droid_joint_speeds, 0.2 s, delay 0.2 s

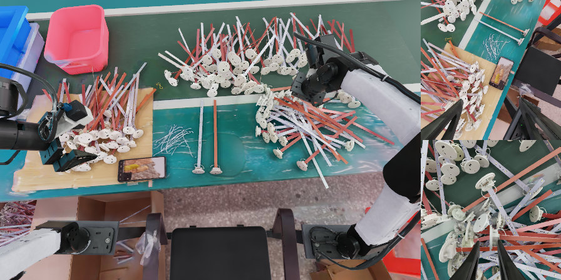R joints 15 118 100 -53 6 38, 464 -287 101, 35 0 -94, -36 -92 -13, 26. L joints -1 71 73 -76 27 55, 239 321 218, 25 -46 -85, -86 -50 1, 91. Camera 49 3 708, 37 1 -93, 2 -100 0

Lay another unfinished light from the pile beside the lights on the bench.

[0.01, 0.00, 0.01, -0.01, 0.02, 0.04, 1.00, 0.00, 0.00, 0.00, 0.00, 0.00, 0.00, 0.00]
